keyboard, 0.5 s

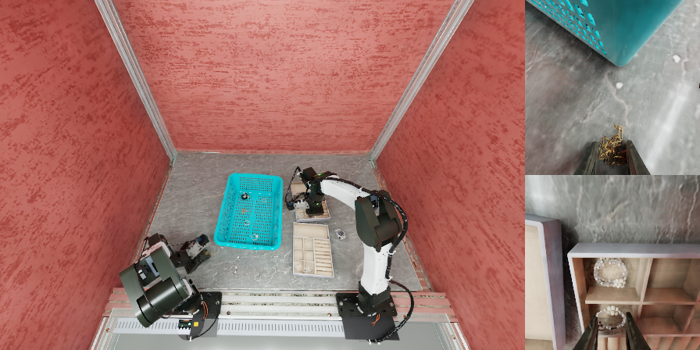R 218 847 474, -1 100 2, -8 -2 100, 26. L -227 866 294, 59 71 38, 56 -2 -83, 28. Camera 880, 0 77 63, 100 0 0

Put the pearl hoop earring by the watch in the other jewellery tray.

R> d1 f5 s2 k1 z15 L> a7 r28 w5 i2 j3 x9
